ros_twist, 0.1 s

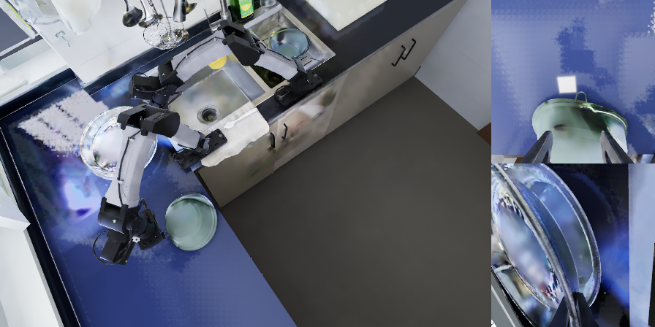R 161 340 81, 9 57 -82, -18 -80 -58, 8. L -203 501 97, 0 -1 -100, 100 -8 0, 48. Camera -511 305 1006, 34 -16 -93, -57 -82 -6

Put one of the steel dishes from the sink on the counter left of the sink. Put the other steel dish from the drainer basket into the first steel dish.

right_twist: {linear: {x: 0.002, y: -0.001, z: -0.030}, angular: {x: 0.00, y: 0.00, z: 0.00}}
right_gripper: {position: 0.000}
left_twist: {linear: {x: 0.000, y: 0.000, z: 0.000}, angular: {x: 0.00, y: 0.00, z: 0.00}}
left_gripper: {position: 0.049}
